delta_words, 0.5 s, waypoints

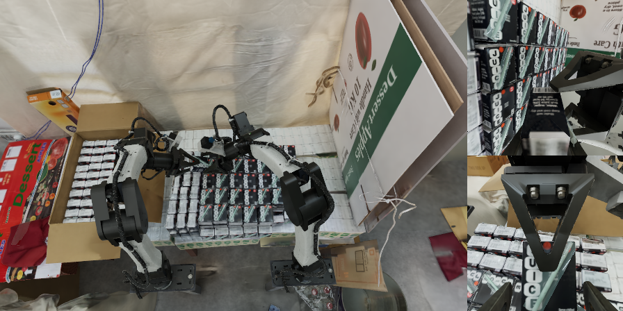R -96 807 424, -85 50 -15, -16 1 99, 67. L -134 807 418, 88 45 15, 44 -89 10, 32. Camera 967, 0 87 49, 100 0 0

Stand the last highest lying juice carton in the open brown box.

R right 89 up 18 near 12 tipnear 5 cw 24 tipright 6 open 1 L left 109 up 24 near 12 tipnear 13 ccw 18 tipleft 10 close 6
